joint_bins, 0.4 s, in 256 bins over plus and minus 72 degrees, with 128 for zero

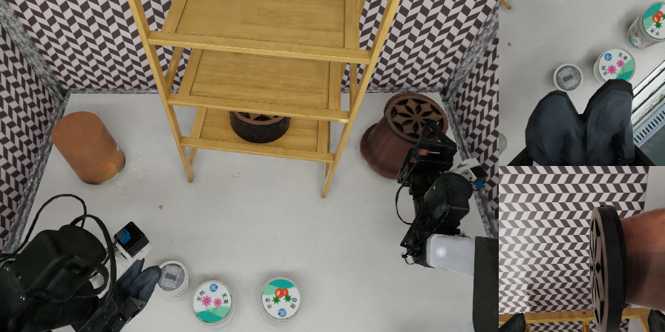R joints -7 97 31 65 0 90, 443 -363 184, 99 -14 -4, -4 0 -100, 94. L joints -48 51 73 -86 -3 -5, 119 190 264, 31 -29 -91, -68 -74 1, 73. Camera 2 -8 830, 51 1 -86, 1 -100 -1

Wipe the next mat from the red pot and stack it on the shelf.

128 128 128 128 128 128 255 128 128 128 128 128 128 87
